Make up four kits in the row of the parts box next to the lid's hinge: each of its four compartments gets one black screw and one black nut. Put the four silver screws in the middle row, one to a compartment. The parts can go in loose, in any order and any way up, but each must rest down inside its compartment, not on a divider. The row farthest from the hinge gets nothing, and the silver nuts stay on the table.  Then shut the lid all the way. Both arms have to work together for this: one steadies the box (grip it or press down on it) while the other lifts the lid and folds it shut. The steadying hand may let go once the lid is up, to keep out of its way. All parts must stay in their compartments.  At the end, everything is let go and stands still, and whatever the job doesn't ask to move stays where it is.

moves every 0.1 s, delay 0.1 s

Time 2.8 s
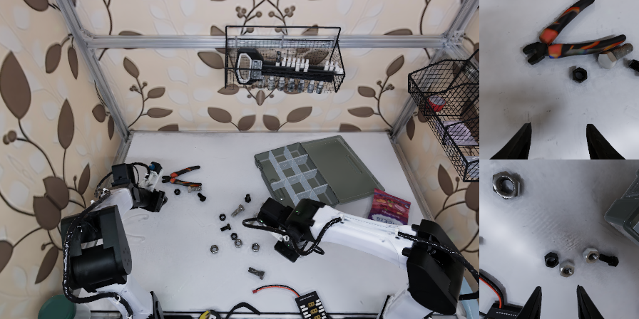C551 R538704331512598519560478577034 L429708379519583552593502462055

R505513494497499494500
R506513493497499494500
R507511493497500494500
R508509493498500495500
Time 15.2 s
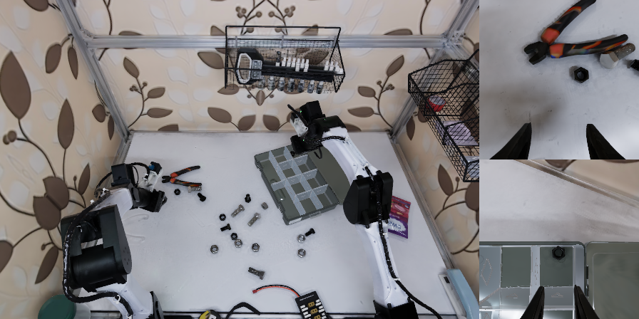C551 R555700426490591541595496532028 L429708379519583552593502463054

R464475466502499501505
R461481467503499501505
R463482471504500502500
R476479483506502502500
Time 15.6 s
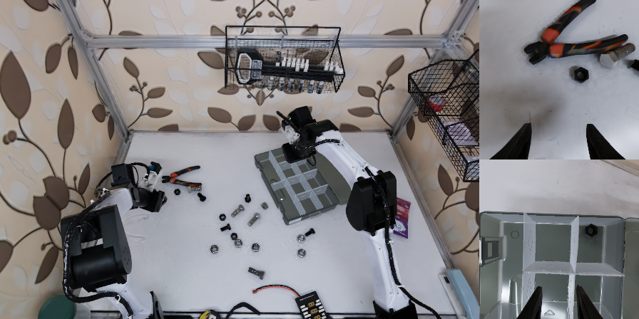C551 R544699413488593535593498536033 L429708379519583552593502463054

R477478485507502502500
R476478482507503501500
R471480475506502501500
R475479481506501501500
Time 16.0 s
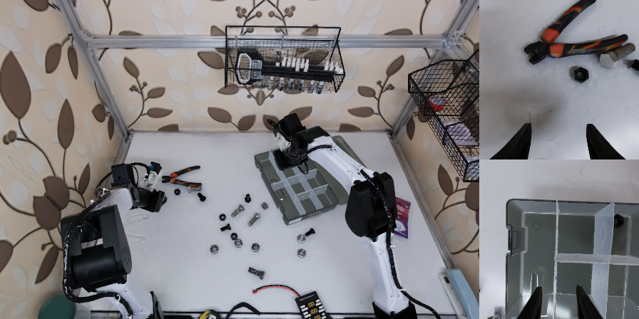C551 R537700406488593534593499536033 L429708379519583552593502463054

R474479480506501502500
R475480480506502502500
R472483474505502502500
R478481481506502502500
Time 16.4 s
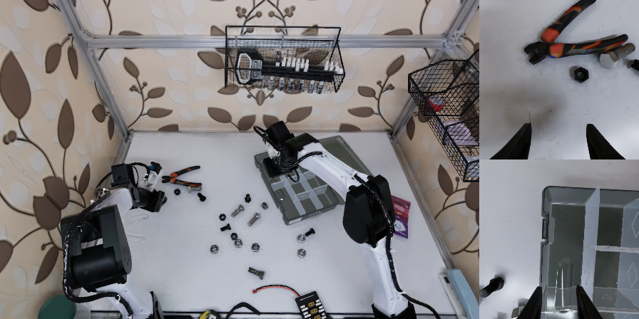C551 R527701398487593533593499537033 L429708379519583552593502463054

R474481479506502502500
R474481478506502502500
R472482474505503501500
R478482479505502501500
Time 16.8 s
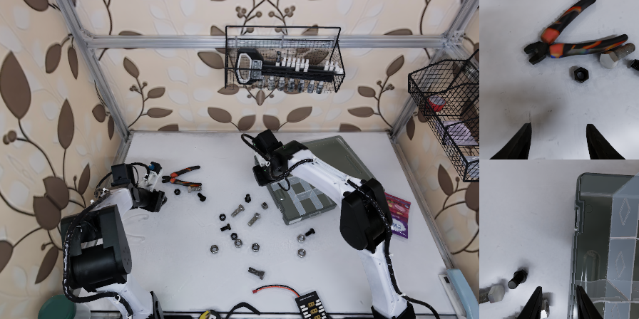C551 R519701391487593533593500538033 L429708379519583552593502463054

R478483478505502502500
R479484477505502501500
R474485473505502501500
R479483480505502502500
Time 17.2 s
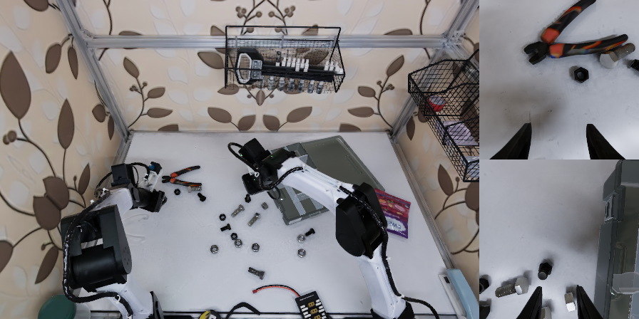C551 R510702383487593533592500538033 L429708379519583552593502463054

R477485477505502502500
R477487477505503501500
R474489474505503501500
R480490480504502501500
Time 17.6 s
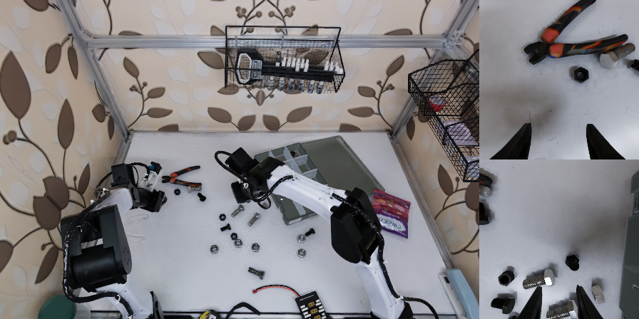C551 R501702375486593534592500539033 L429708379519583552593502463054

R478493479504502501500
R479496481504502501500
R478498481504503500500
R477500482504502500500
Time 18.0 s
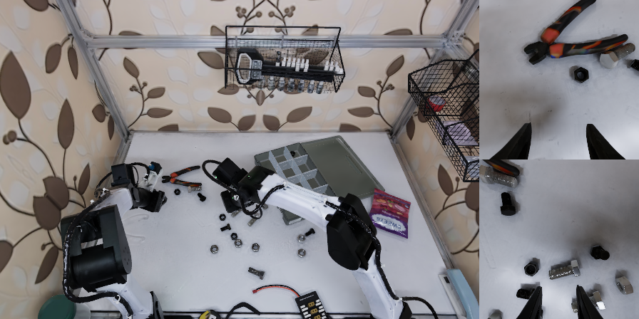C551 R495701369484593534592501540033 L429708379519583552593502463054

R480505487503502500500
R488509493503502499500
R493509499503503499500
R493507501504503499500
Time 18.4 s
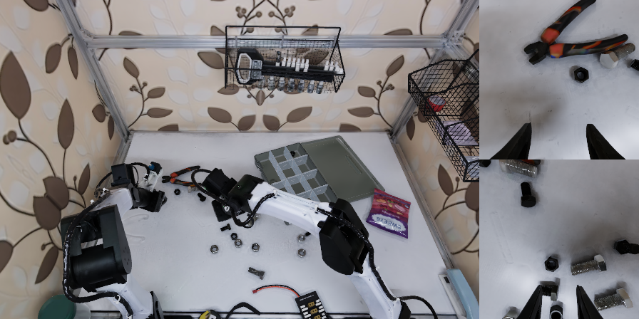C551 R489704363484593533592501540033 L429708379519583552593502463054

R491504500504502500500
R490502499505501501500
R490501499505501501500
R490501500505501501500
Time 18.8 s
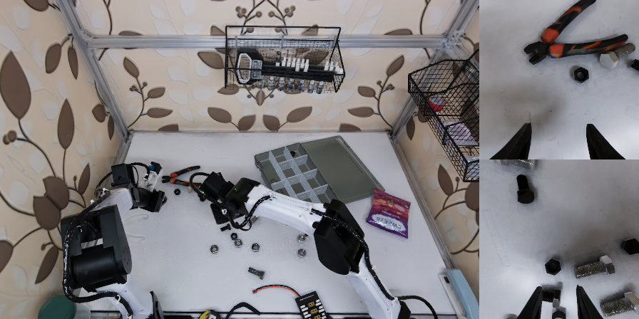C551 R488707363485593533592501539033 L429708379519583552593502463054

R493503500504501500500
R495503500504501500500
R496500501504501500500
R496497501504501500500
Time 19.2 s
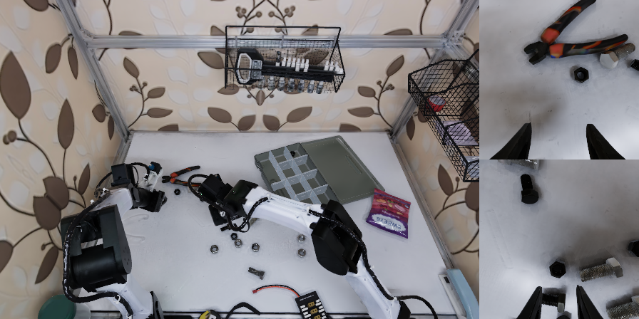C551 R487708363484593534592501539033 L429708379519583552593502463054

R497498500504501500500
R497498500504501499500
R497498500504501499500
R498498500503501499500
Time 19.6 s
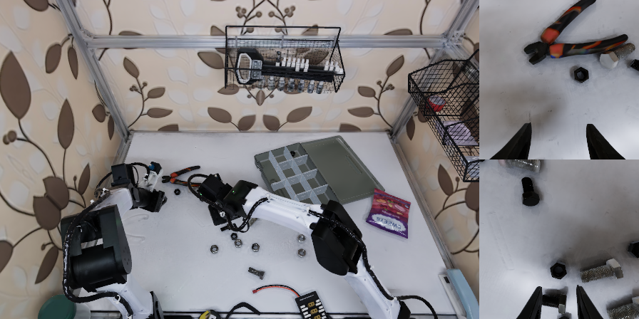C551 R486708363485592535592500539033 L429708379519583552593502463054

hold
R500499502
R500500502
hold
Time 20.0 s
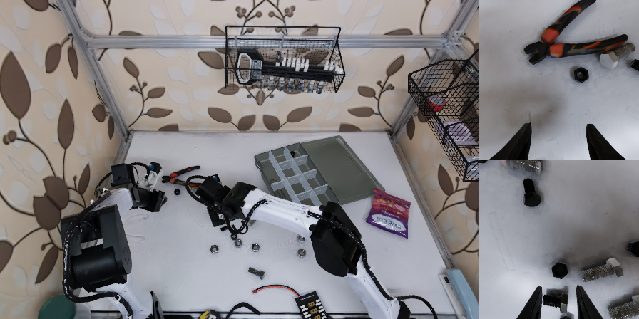C551 R486708363486592537592499538033 L429708379519583552593502463054

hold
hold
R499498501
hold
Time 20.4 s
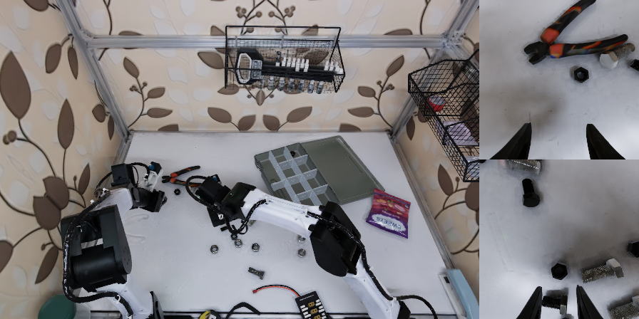C551 R486708363486592537592499538033 L429708379519583552593502463054

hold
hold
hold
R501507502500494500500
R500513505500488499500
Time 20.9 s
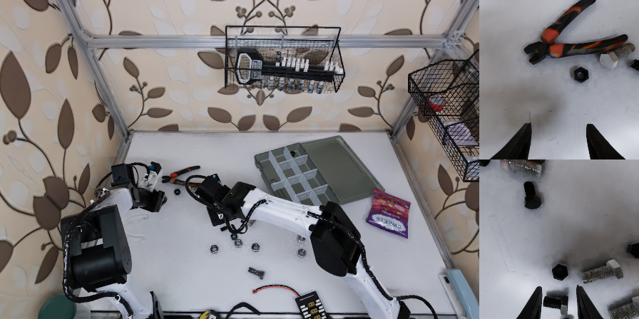C551 R485708363485591538592499538033 L429708379519583552593502463054

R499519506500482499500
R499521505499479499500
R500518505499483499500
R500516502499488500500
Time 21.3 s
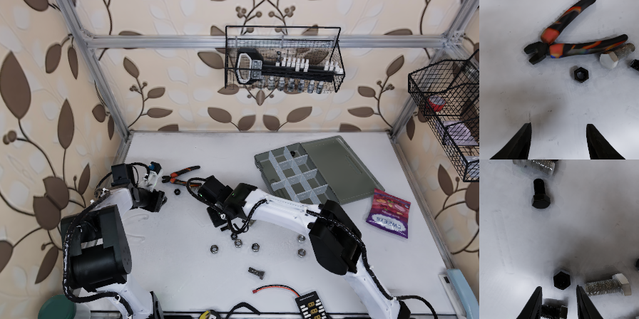C551 R485711364481591536587499550033 L429708379519583552593502463054

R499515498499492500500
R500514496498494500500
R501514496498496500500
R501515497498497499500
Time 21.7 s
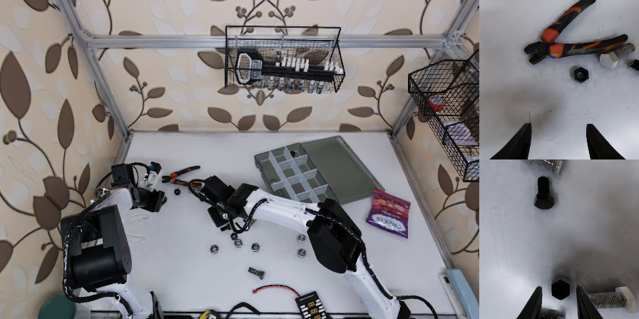C551 R484713365477591535583499555033 L429708379519583552593502463054

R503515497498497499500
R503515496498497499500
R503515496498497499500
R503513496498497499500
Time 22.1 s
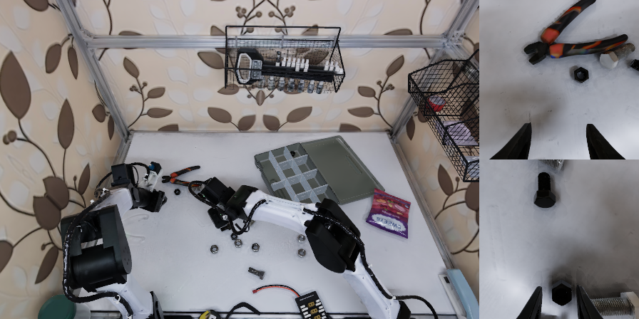C551 R484715365478591535583499555033 L429708379519583552593502463054

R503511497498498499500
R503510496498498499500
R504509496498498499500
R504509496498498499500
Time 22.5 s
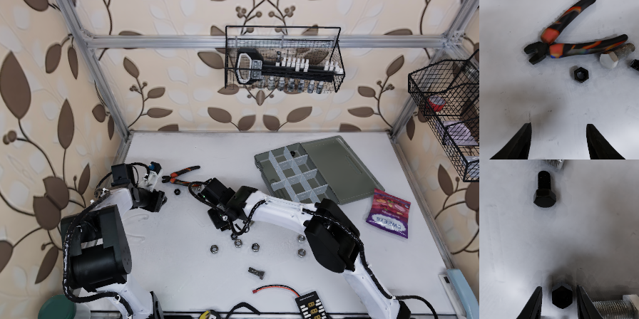C551 R483716365477591535583499556033 L429708379519583552593502463054

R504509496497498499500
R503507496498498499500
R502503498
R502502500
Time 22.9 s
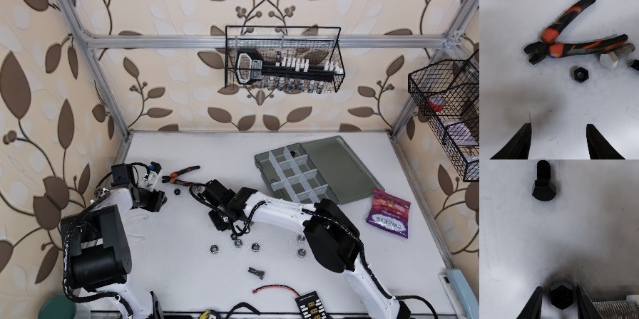C551 R484718364478591534582499557033 L429708379519583552593502463054

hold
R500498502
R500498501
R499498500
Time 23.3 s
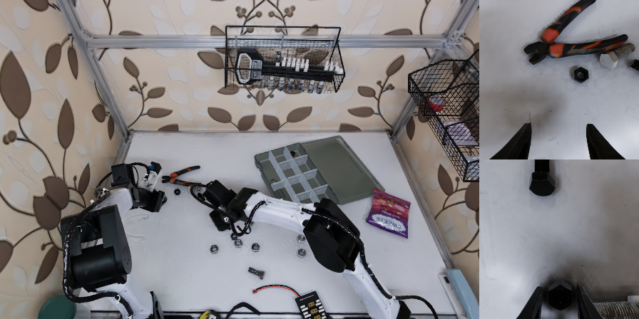C551 R485719364478592533582499557033 L429708379519583552593502463054

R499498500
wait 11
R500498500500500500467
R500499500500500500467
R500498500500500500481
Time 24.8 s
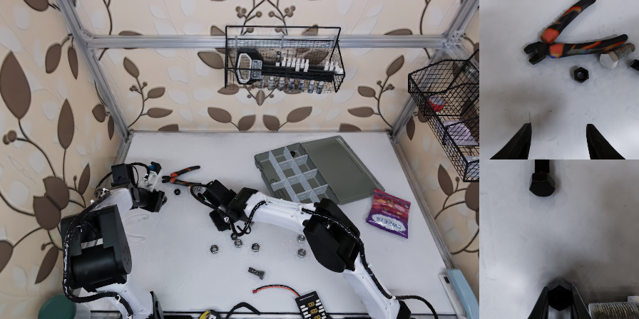C551 R485719364478592533582499557019 L429708379519583552593502463054

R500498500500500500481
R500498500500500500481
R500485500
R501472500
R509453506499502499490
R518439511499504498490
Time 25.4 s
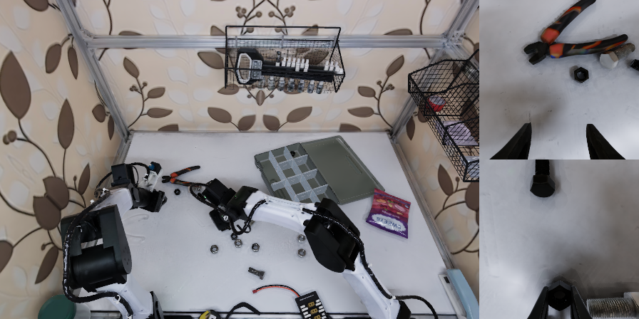C551 R485716364479592533582498557020 L429708379519583552593502463054

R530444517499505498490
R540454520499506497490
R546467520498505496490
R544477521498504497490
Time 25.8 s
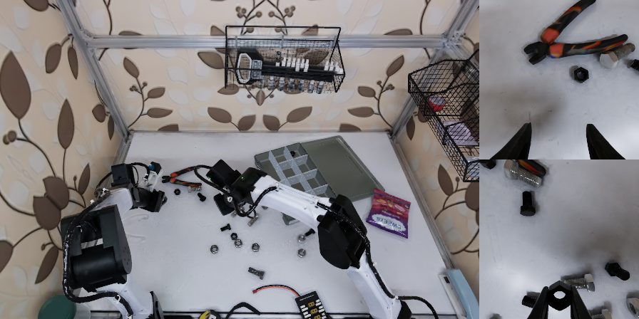C551 R492703370482593533585498552020 L429708379519583552593502463054

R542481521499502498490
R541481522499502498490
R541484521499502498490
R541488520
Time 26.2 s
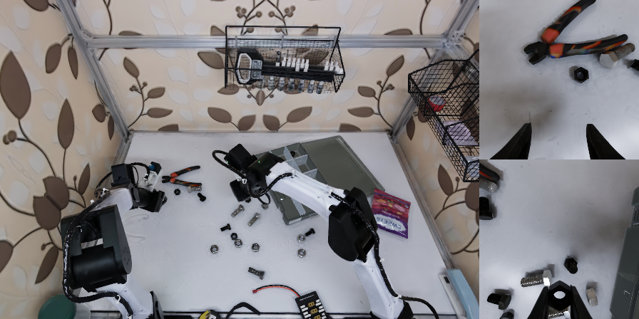C551 R505700379487594532588496547020 L429708379519583552593502463054

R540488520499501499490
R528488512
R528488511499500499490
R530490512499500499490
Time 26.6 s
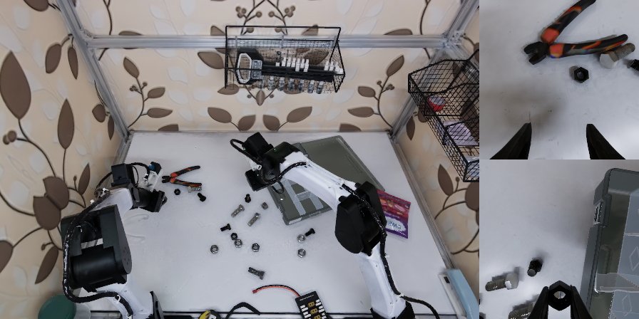C551 R516700387489594531590496543020 L429708379519583552593502463054

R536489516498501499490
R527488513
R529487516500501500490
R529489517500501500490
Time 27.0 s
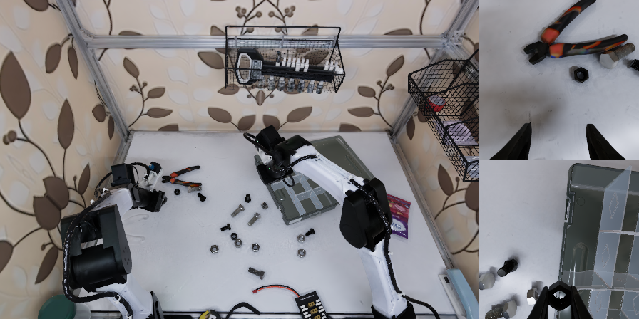C551 R526699393492595529591495541020 L429708379519583552593502463054

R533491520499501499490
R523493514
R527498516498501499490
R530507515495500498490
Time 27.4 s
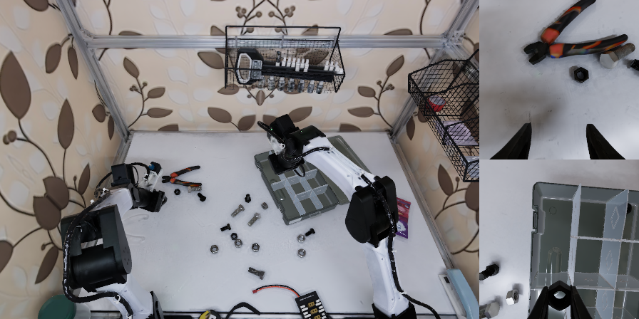C551 R535694399492594532592495538020 L429708379519583552593502463054

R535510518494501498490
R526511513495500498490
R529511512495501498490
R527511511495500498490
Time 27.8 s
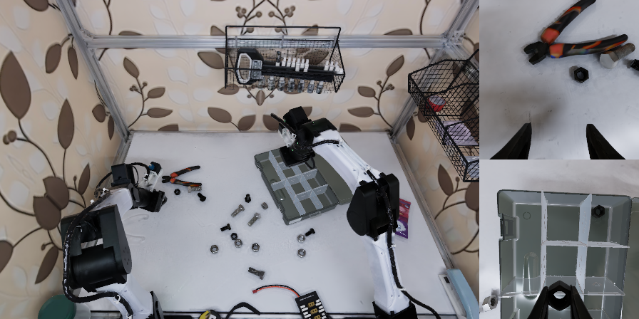C551 R547695406494595530594495534020 L429708379519583552593502463054

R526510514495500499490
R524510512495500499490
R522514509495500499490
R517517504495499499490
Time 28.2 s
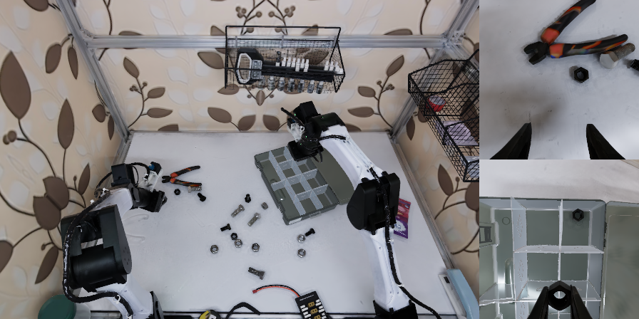C551 R554695412495595530595495532020 L429708379519583552593502463054

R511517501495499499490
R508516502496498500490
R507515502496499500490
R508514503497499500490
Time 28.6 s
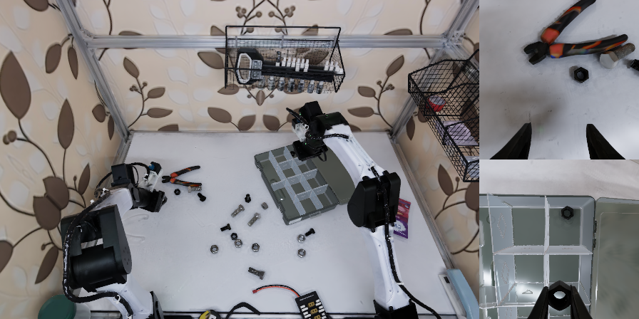C551 R557697413495596528594495533020 L429708379519583552593502463054

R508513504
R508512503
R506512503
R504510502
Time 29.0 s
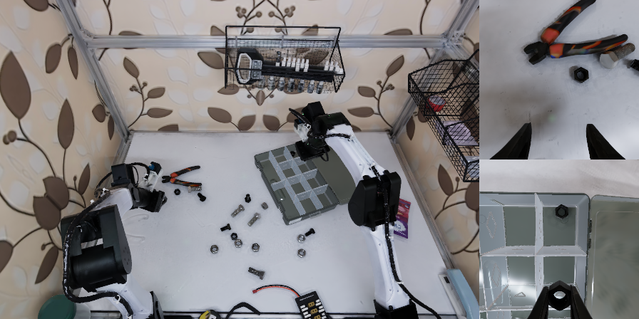C551 R559699414496596527594495532020 L429708379519583552593502463054

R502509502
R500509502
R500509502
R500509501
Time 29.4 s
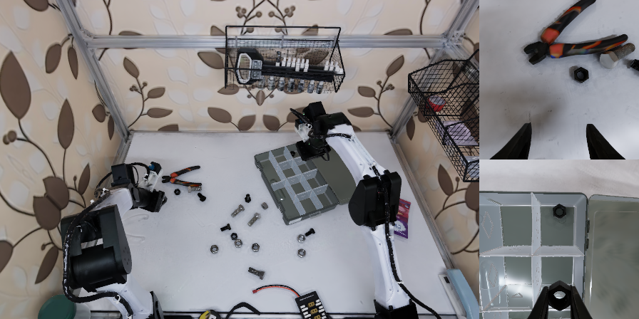C551 R559699414496596527594495533020 L429708379519583552593502463054

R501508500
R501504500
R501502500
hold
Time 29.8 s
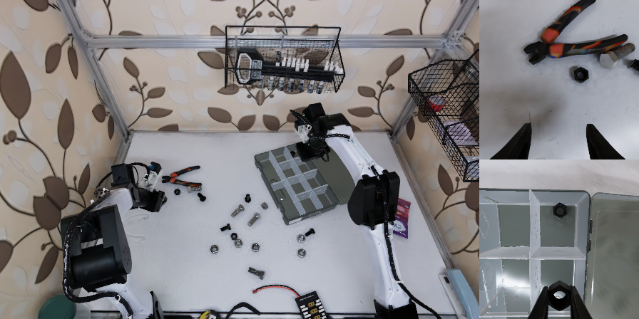C551 R560701414495596526594496533020 L429708379519583552593502463054

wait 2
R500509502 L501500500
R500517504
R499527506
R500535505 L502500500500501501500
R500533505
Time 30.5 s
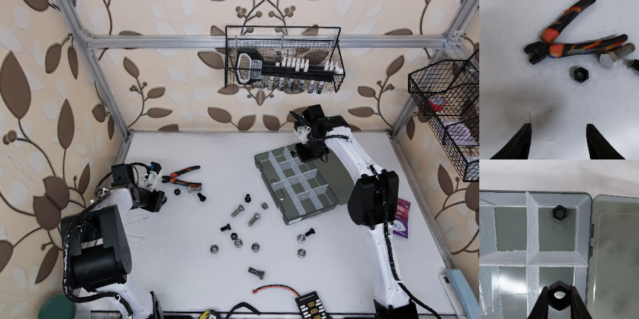C551 R559705416495596526594496533020 L429708379519583552593502463054

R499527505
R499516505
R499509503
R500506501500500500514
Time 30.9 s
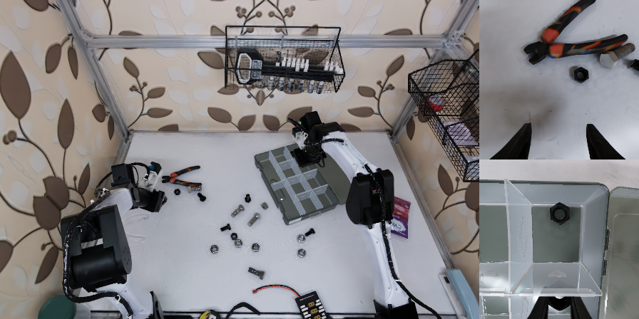C551 R559712417495596526594496533020 L429708379519583552593502463054

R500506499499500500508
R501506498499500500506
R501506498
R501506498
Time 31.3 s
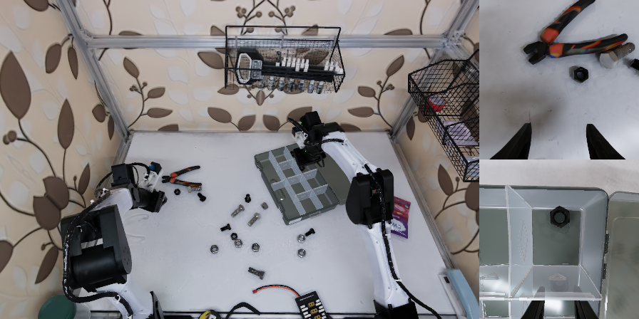C551 R559712418495596527594496533027 L429708379519583552593502462054

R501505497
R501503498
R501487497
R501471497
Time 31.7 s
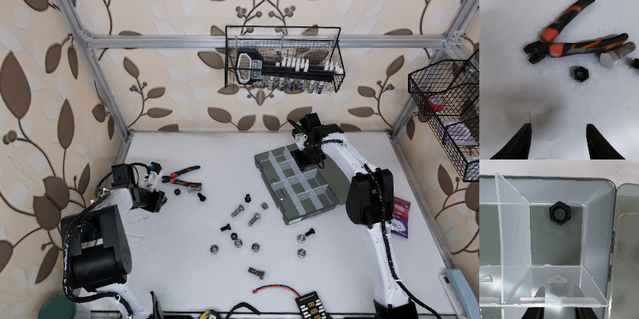C551 R559714417495597526594496533027 L429708379519583552593503462054

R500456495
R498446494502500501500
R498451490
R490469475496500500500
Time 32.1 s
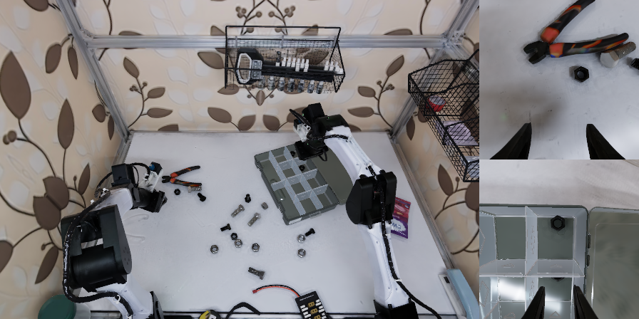C551 R559701418494595530594496533027 L429709379519583552593503462054

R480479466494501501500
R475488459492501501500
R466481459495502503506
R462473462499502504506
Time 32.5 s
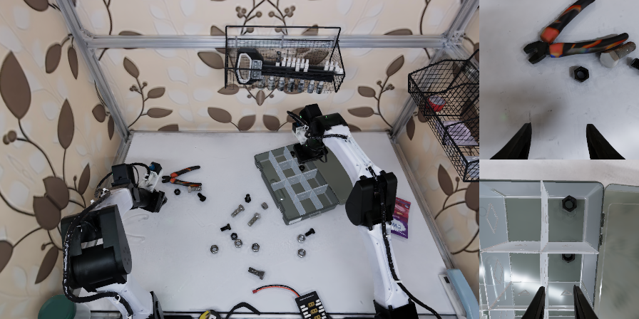C551 R554702409495598520594498534029 L429709379519583552593503462054

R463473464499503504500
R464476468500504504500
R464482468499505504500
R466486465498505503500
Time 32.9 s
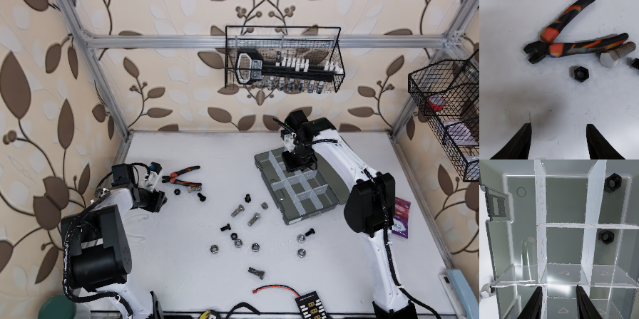C551 R545700399494599516594500534032 L429709379519583552593503462054

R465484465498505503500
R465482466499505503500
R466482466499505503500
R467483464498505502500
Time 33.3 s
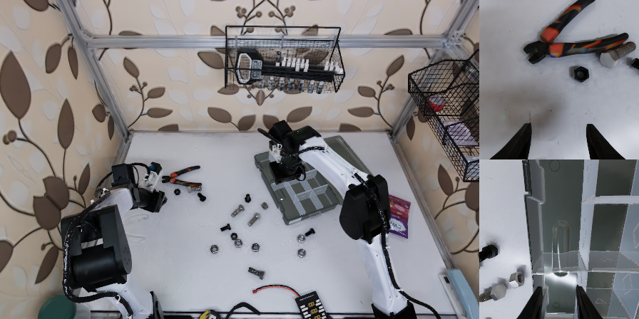C551 R533702387494599510595503532032 L429709379519583552593503462054

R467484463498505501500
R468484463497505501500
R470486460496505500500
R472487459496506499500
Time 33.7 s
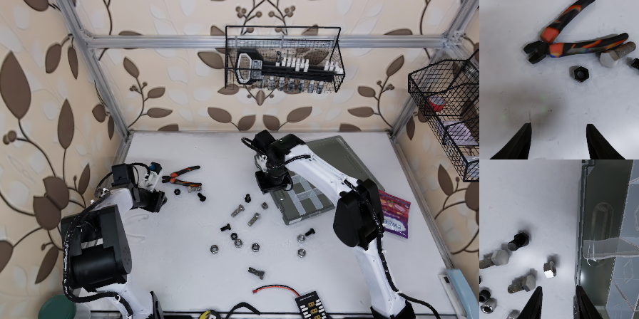C551 R522703378494600507595504530032 L429709379519583552593503462054

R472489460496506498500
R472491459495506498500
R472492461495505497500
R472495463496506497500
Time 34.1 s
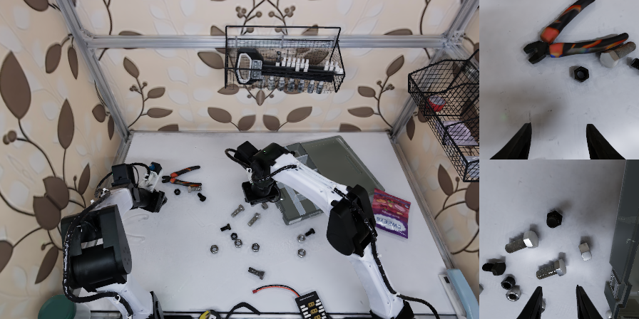C551 R512702367495600503596504528032 L429709379519583552593503462054

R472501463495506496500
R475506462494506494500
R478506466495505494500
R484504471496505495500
